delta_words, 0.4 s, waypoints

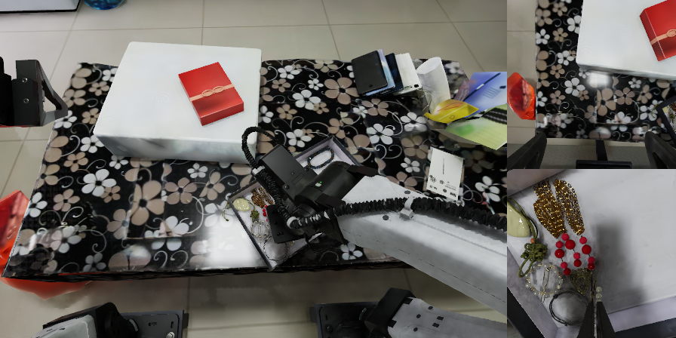R 80 517 138, -5 99 14, 98 1 22, 3. L -288 252 209, -3 89 45, 100 -1 8, 94. Camera 566, 1 89 46, 100 -2 0

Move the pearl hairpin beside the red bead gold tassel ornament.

R right 2 down 1 away 5 tipaway 3 cw 1 close 3 L right 0
